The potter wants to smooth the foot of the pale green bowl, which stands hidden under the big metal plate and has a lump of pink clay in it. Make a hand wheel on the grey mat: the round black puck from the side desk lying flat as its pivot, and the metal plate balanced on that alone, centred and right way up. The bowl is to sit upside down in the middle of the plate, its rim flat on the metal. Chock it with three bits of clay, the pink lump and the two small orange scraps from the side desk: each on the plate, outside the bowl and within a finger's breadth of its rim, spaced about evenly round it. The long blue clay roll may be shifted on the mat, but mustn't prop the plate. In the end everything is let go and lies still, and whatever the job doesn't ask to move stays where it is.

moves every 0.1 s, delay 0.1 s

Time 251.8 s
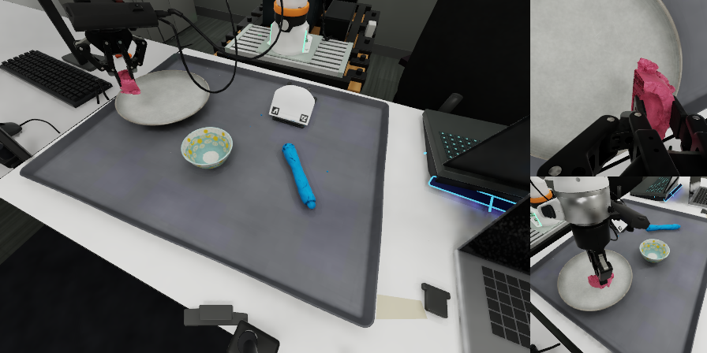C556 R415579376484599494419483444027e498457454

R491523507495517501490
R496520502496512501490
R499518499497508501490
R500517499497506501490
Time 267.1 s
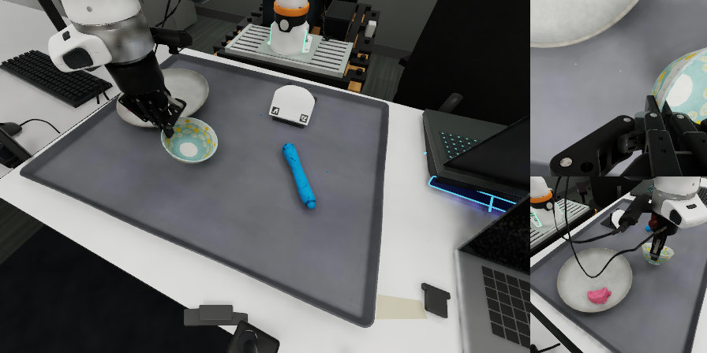C556 R449585338497600502597504476006e496471437

R479476500506503528495
R479476499506502528495
R478478499506502527495
R478479500506503527495
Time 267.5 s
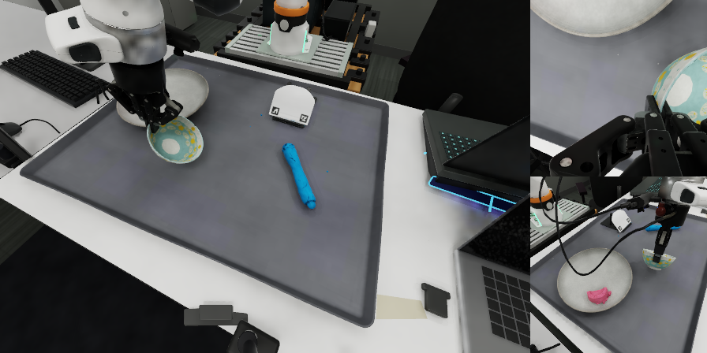C556 R442580337470595508592531477006e502470435

R476480500507503527495
R476483499507503527495
R475485497507503528495
R475486495507503528495
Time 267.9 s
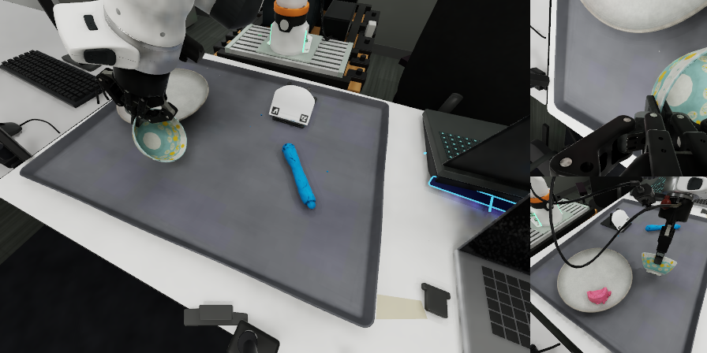C556 R436576337447583514581555481006e508471431

R475487494506503528495
R475487493506503529495
R476488493506502529495
R477489493506502529495
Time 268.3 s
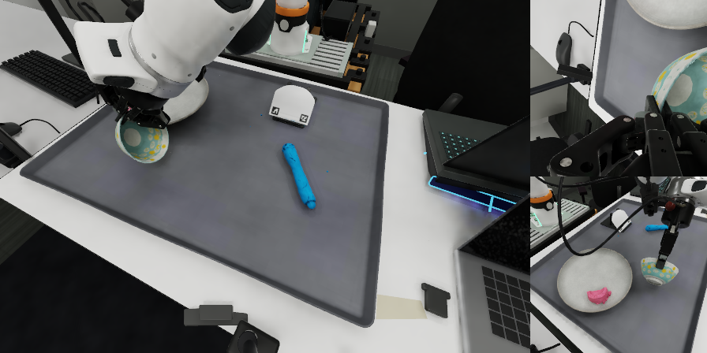C556 R429573337427565520564576485006e512476425

R479491493505502529495
R480491493505502530495
R480492493505502530495
R481492492505501530495
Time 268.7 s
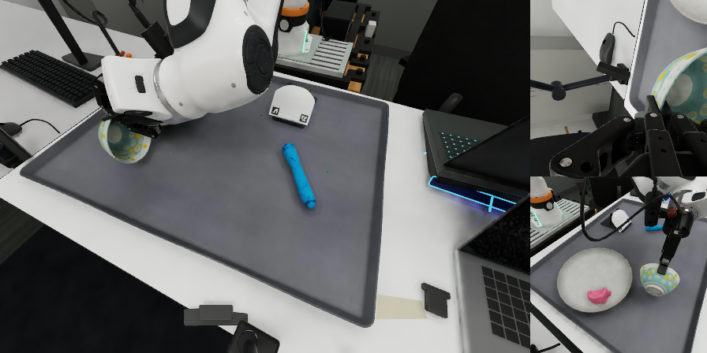C556 R423572336413542524541591492006e516485419

R482494492505501530495
R482495492505500530495
R485501492504500527495
R488504492503500523495
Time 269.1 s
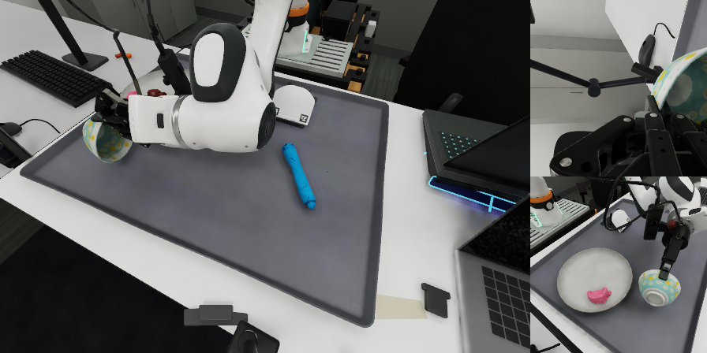C556 R419572335405516527516599499006e520497413

R491505493502500518495
R493503494500500513495
R495502496499500510495
R496501497499501509495
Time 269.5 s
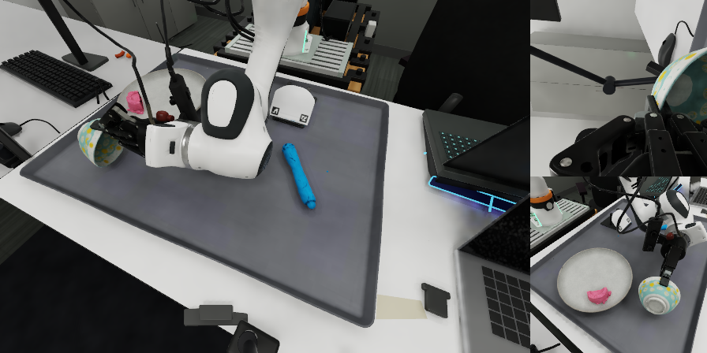C556 R417576334404501526502600503006e521508409

R496501499499501508495
R497503499499500508495
R497502500499500507495
R497499500499500506495
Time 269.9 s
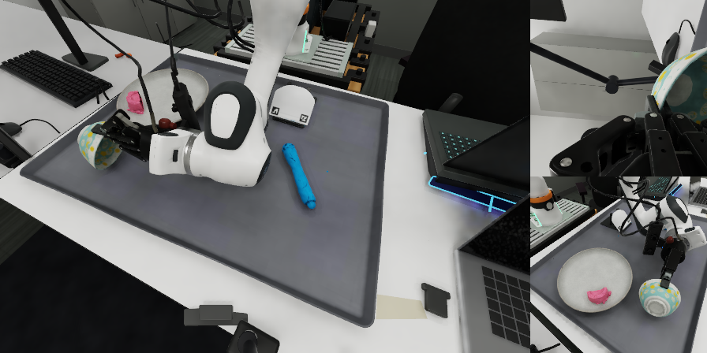C556 R416577333404497526498600503006e521513408

R497496501498501505495
R497495501498501504495
R497495501498501504495
R497496502498501504495
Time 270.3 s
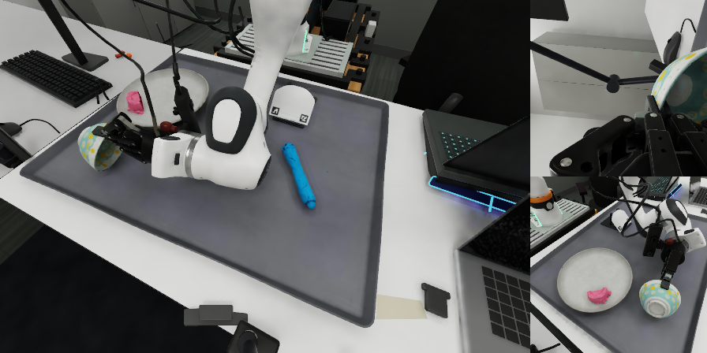C556 R416578333404496526496600503006e521515408

R497498502499500503495
R497500502
R497501501
R498501501
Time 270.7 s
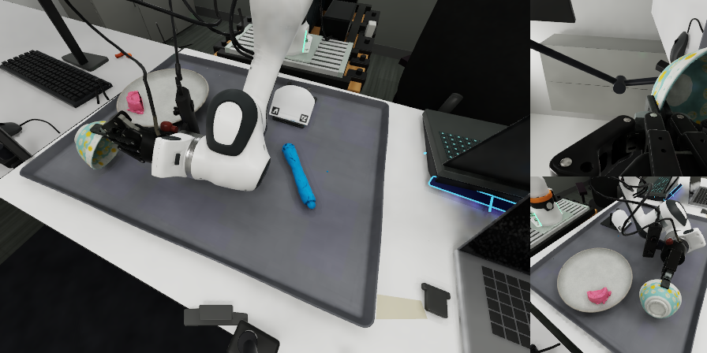C556 R416577333404492526493600503006e521516408

hold
hold
hold
hold
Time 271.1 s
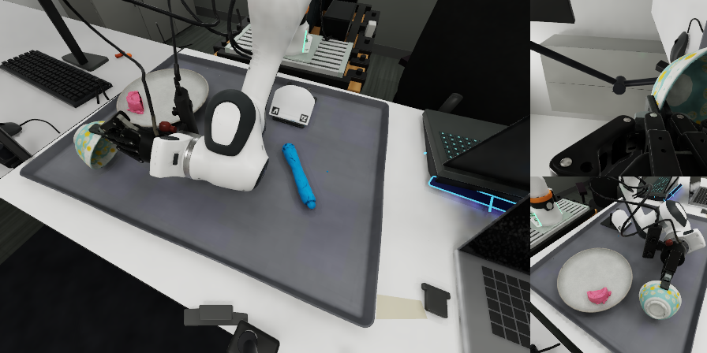C556 R415577333404492526493600502006e520516408

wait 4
R500502501
R500505501
R507508499
R513510497
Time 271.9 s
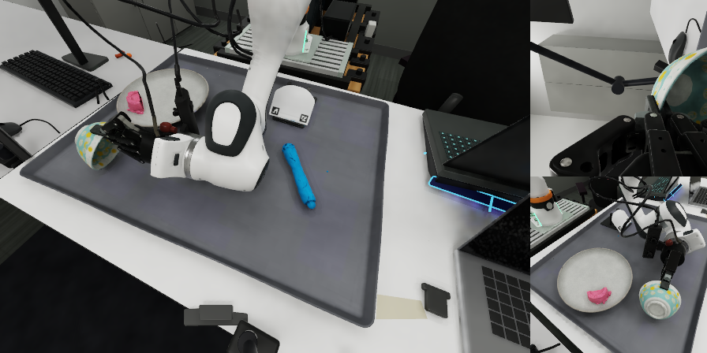C556 R416578333404493527493600502006e520516408

R518512495500500499495
R520513494499500499495
R519515494499500497495
R519517495499500495495
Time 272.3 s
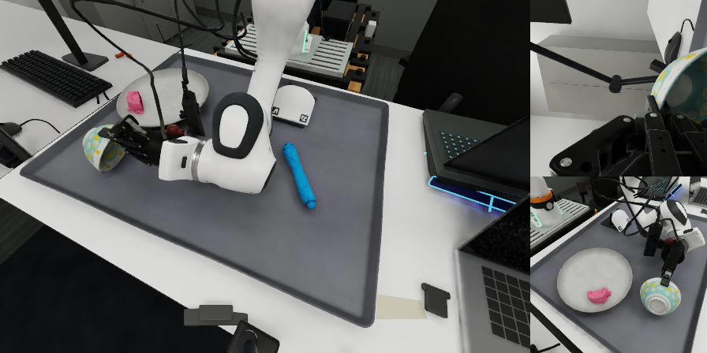C556 R419579332404494527494600502006e521516408

R515518496499500495495
R512518498499500496495
R510518500499500495514
R510519501499501494510
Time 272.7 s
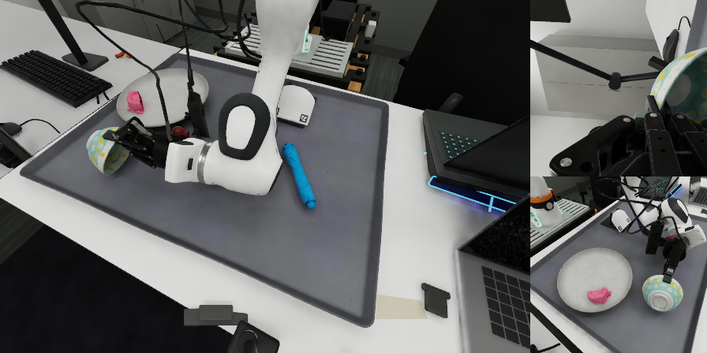C556 R422579331404495526495600501006e521516408

R510519501499501493510
R508516501499501493500
R507516501498501490506
R508517501497501486506
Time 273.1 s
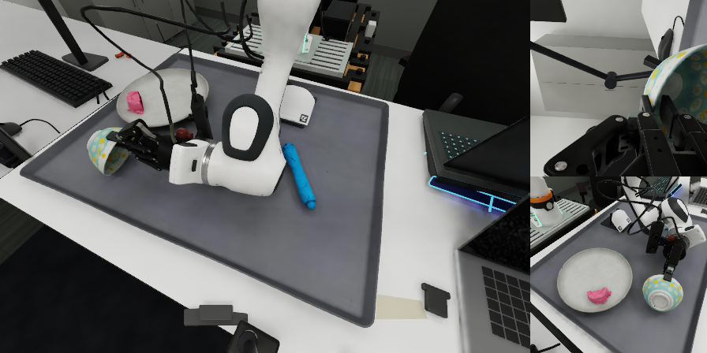C556 R424581331404497526497600500017e522516408

R509520500496500481517
R509520500496500478512
R508522503496500474526
R507524505496500472517
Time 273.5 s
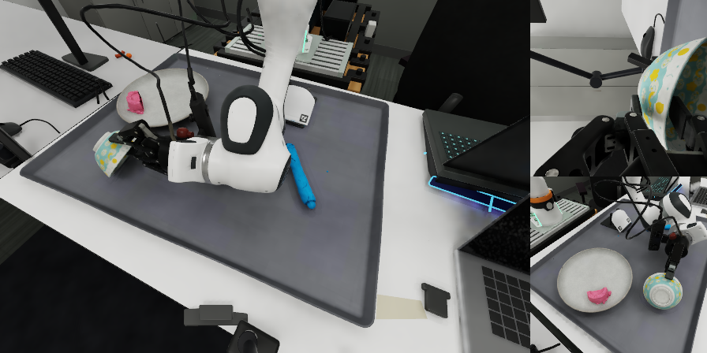C556 R426583329404510526509599495034e520512409

R506524506496499472532
R505525507496499473523
R506526508496499474525
R508527508496499474516
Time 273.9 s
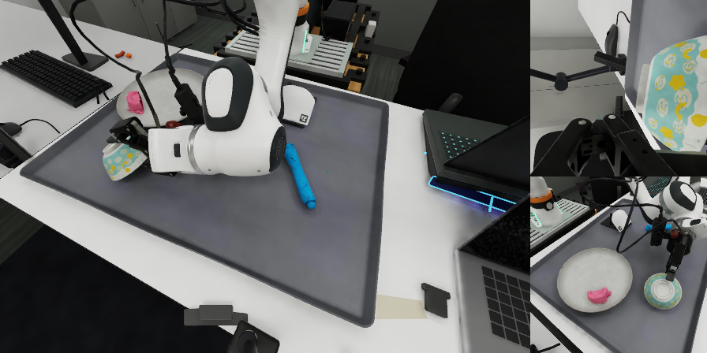C556 R425588328409532525530595489064e516504411

R512523507496499476512
R515518506497499479506
R523511503497499480500
R530507500497498480500
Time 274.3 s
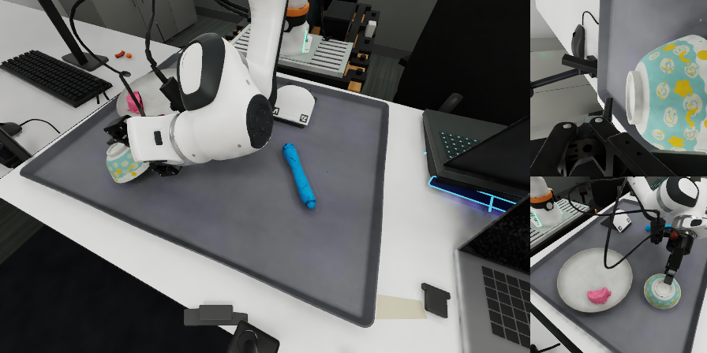C556 R426591329416550523547587484078e511498413

R528497501496498476500
R522489503495498473500
R514482506494498471500
R509478507494498471500
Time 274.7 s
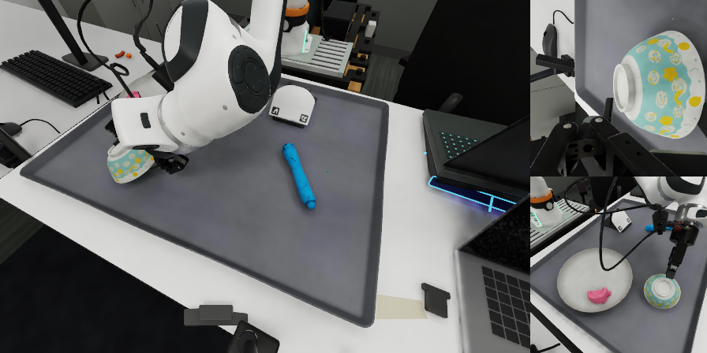C556 R432589327427566521563575480078e508491417

R506482509493498471500
R506489508493497471500
R504500508493497471500
R501507508493497471500
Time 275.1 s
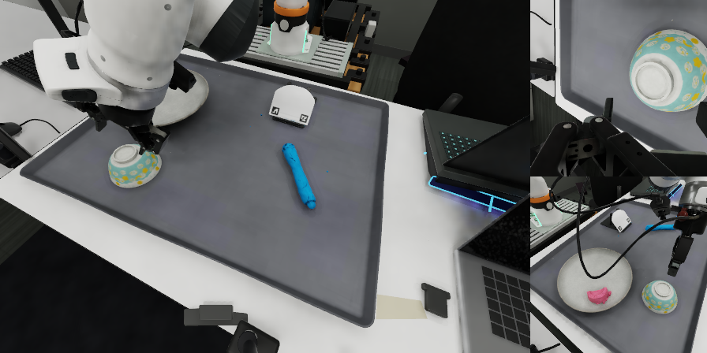C556 R430579328447583516580555476078e501483425

R499512507492498471500
R497513504492498473500
R499512500493498480500
R499511497493498482500
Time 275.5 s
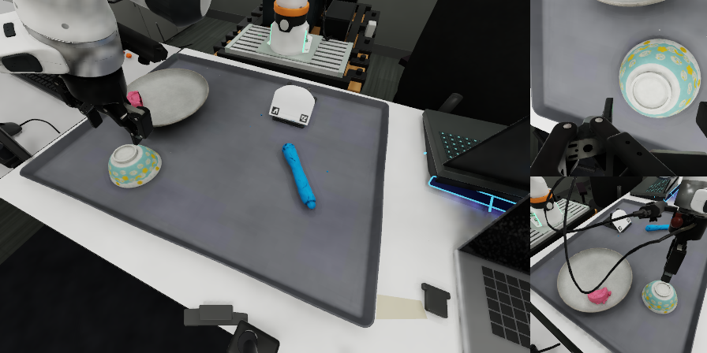C556 R427579331471595511591531473078e493480430

R502511494494498483500
R501512493494498483500
R501513494495499486500
R500514495496499486500
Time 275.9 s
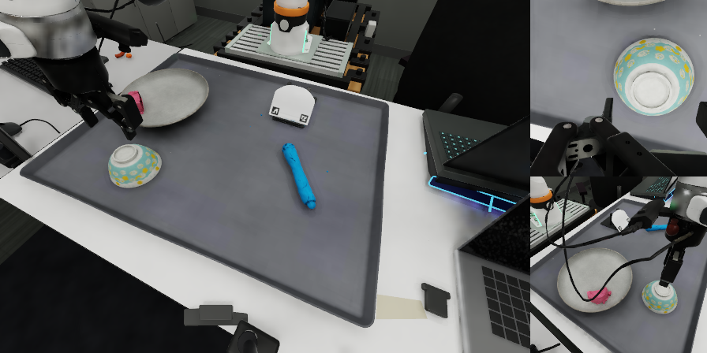C556 R425578332484599505595517473078e488481433

R500514496496499484500
R501513496496499485500
R501513495497499489500
R503513494498499492500
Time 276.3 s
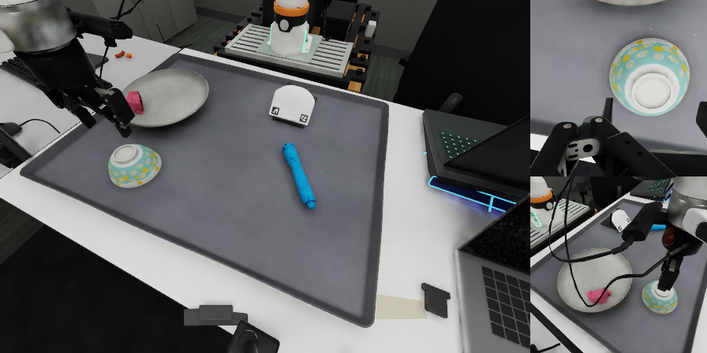C556 R424579333495600502596506473078e484483434

R507513493499499494500
R509512493499499495500
R508512494499499496500
R505510496
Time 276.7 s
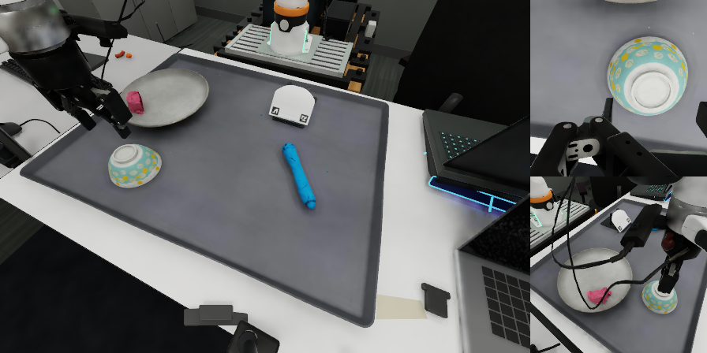C556 R424580332499600501596501473078e482485434

R502507497
R500503498
hold
R498499500
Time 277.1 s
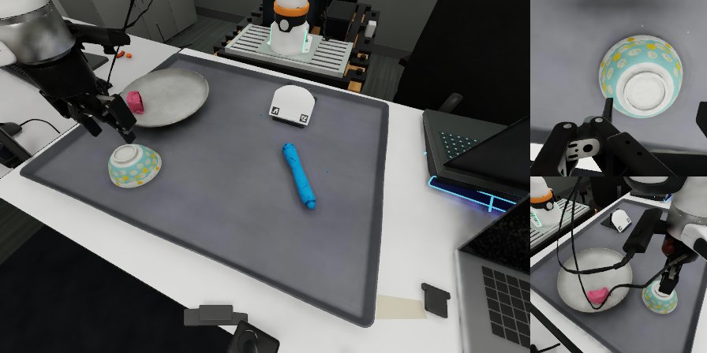C556 R425582331501600500596499474078e482487433

R499498501
hold
hold
hold
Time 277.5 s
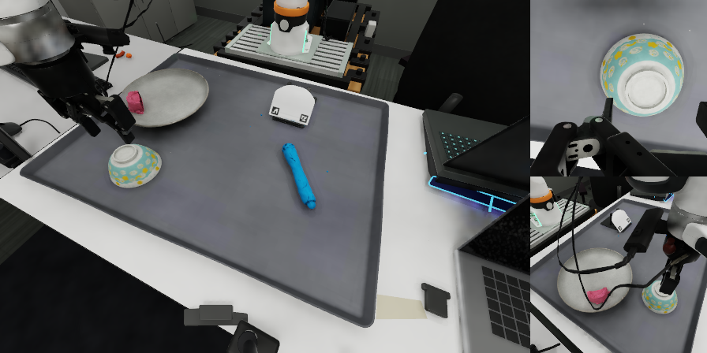C556 R425582331501600500596500474078e482487433

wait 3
R500506501
R500512500
R500518500
R500523499
R500525497
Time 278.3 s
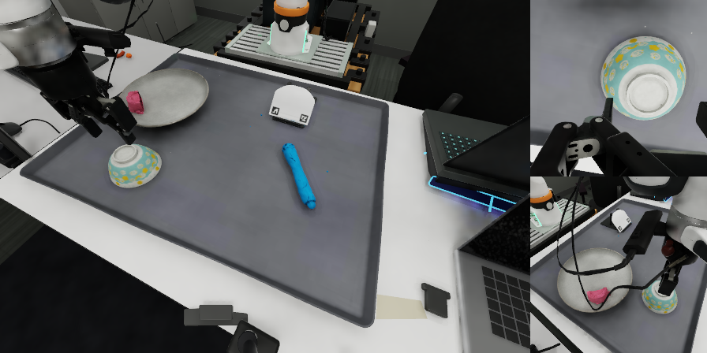C556 R425584331501600501596500473078e482487432

R499524495
R498521495
R498518495
R497515495
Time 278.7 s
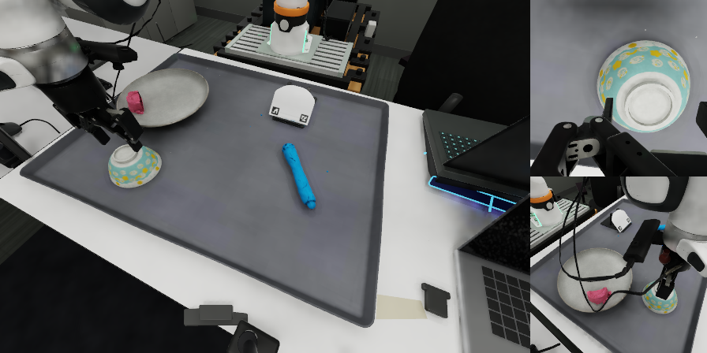C556 R425590332502600502596499474078e481490431

R497514495
R497514495
R497512495
R497510495
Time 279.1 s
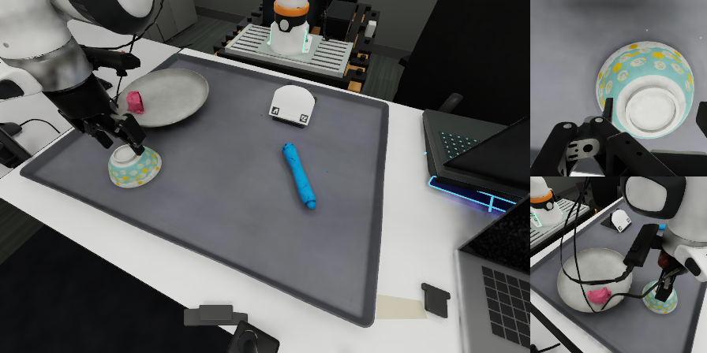C556 R425593331502600502596499473078e481491431

R497507495
R497506495
R498504496
R498503498499500501495
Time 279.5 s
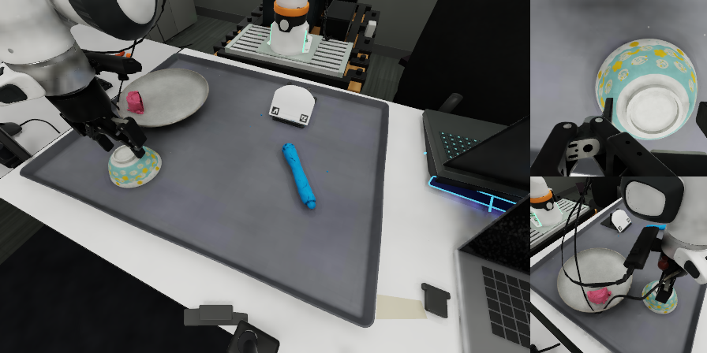C556 R425594331501600501596499473078e481492431

R498501499500500501495
R499500500500500501491
R499499500500500501495
R499499501501500501491
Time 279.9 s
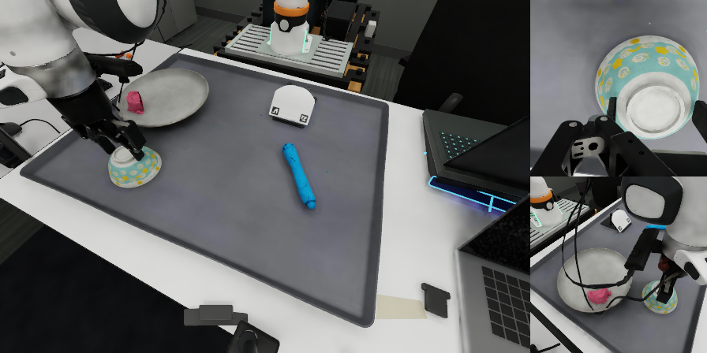C556 R425595330501600500596499473070e481492431

R499499501501500500495
R500499501501500500490
R500500501501501500494
R501500502501501500489
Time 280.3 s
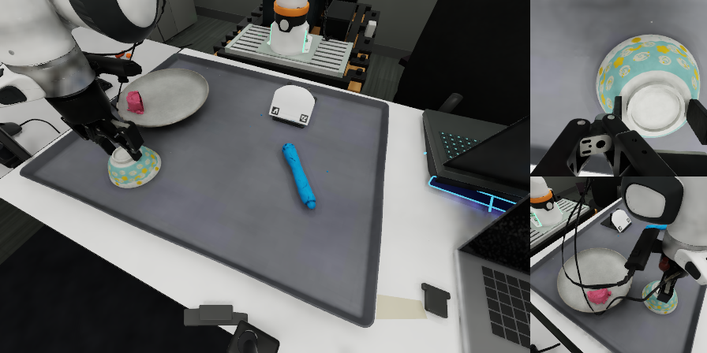C556 R424594330500600500596500474063e481492431

R501500502501501500489
R501500502501501500460
R501500502501501500460
R501500502501501500460
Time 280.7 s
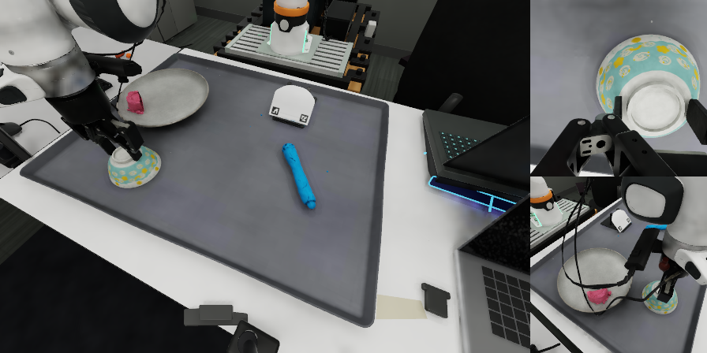C556 R424594330500600500596500474063e481492431

hold
hold
hold
hold
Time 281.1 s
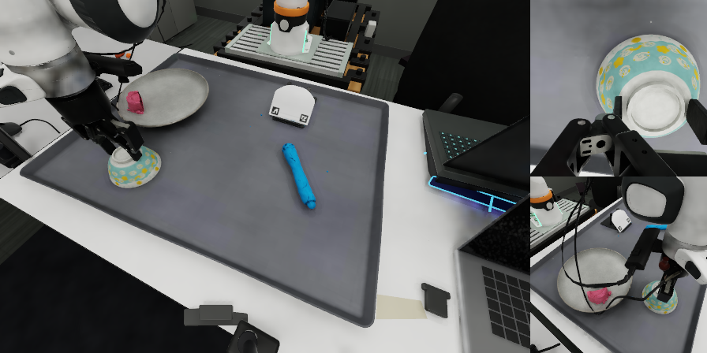C556 R424594330500600500596500473063e481492430

hold
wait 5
R500491501
R500482501
R500472502
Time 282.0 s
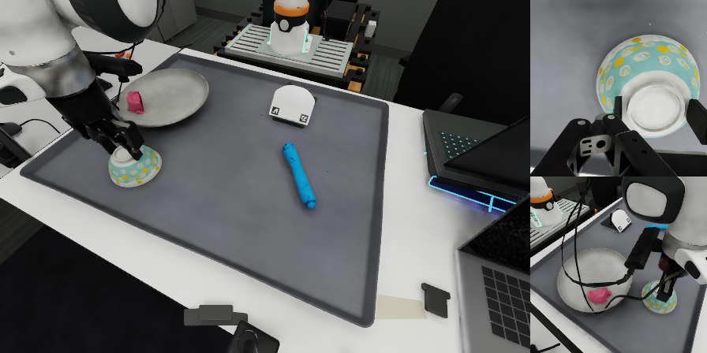C556 R425594331500600501596500473063e481492431

R499463501498502500490
R499455507498506500490
R501451514497510500490
R504453525497513500490
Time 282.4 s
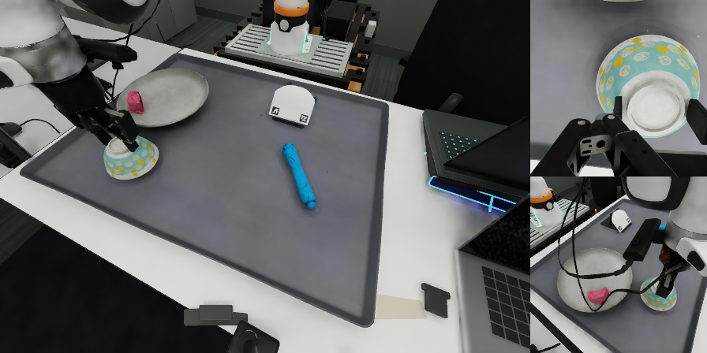C556 R424587332500600503595501470063e482488432

R507457533497514499490
R511463540497515498490
R513467543496516498490
R514473545496516498490
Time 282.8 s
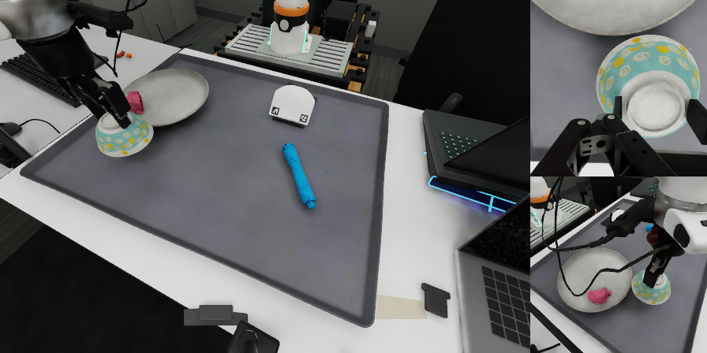C556 R424577341499600504590503458063e485478438

R514477546495516499490
R514482546494515500490
R514485545494515500490
R514489545494515500490
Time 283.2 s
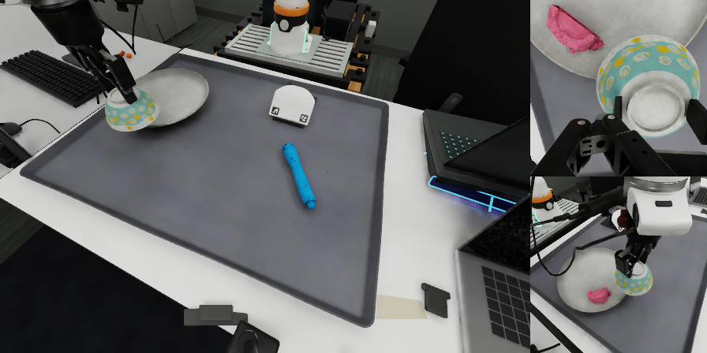C556 R426572355500600506583503444063e489467446

R514491545493515500490
R513495544493515501490
R512497542493515501490
R510496530493511501490
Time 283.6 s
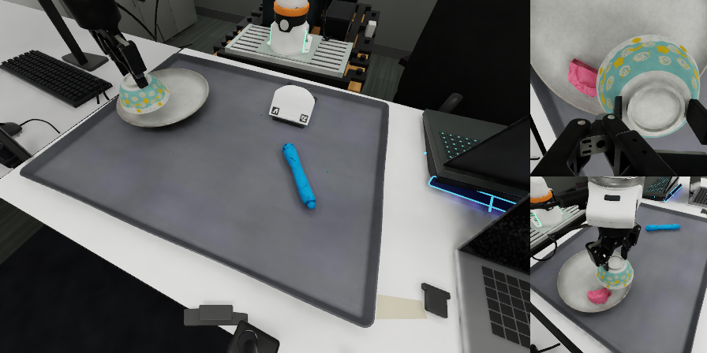C556 R429573371501600506573503432063e495459455

R508497524493510501490
R506497519493509501490
R505498517493508501490
R503497513494507501490
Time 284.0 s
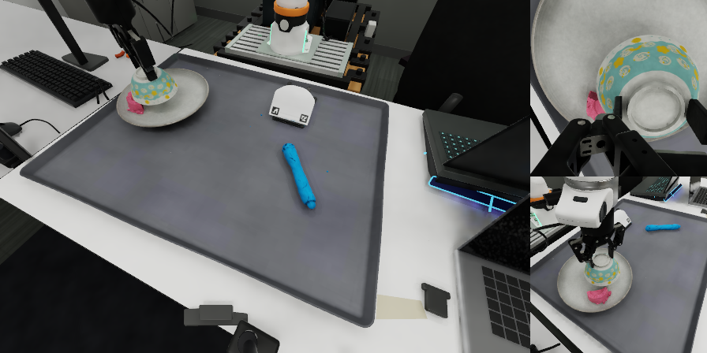C556 R430575379502600506568503427063e498455459

R502496510494507502490
R501495506493506502490
R501495504493505502490
R501495503493505502490
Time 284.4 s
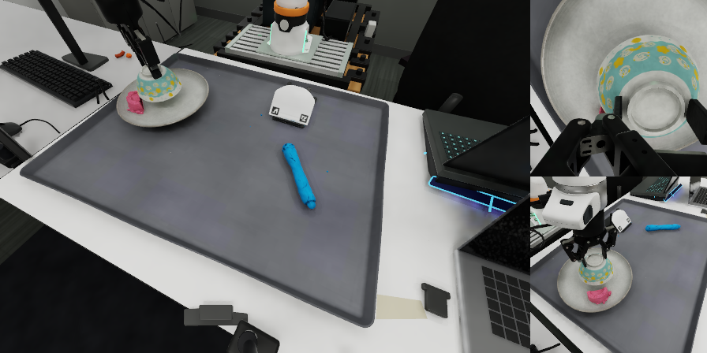C556 R431576385502600506564504423063e499454461

R500495502493505501490
R500495502493505501490
R499494500494504501490
R498492498494503502490
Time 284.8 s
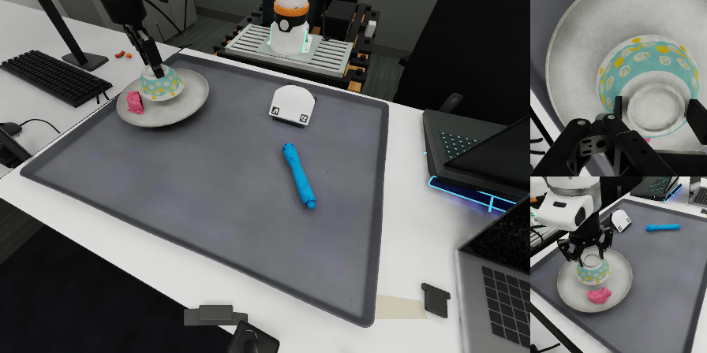C556 R431578388502600506562503421063e500453462

R498491495494502502490
R498491493493502502490
R498491493493502502490
R498491493494502502490
